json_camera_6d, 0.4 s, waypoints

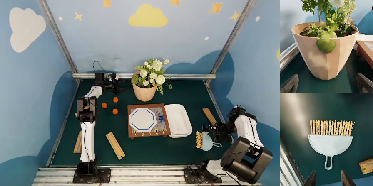R 455 268 808, -11 62 78, 23 -74 63, 42. L -118 -59 1020, 98 -5 18, 16 75 -64, 92. Camera 890, 2 -64 -77
{"right": {"position": [0.455, 0.268, 0.808], "rotation": [-0.967, -0.248, 0.056, 0.227, -0.745, 0.628], "gripper": 0.042}, "left": {"position": [-0.118, -0.059, 1.020], "rotation": [0.102, -0.659, -0.746, 0.162, 0.751, -0.641], "gripper": 0.092}}

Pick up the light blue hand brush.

{"right": {"position": [0.491, 0.280, 0.817], "rotation": [-0.966, -0.214, 0.148, 0.259, -0.734, 0.628], "gripper": 0.043}, "left": {"position": [-0.118, -0.059, 1.020], "rotation": [0.106, -0.651, -0.752, 0.164, 0.757, -0.632], "gripper": 0.092}}
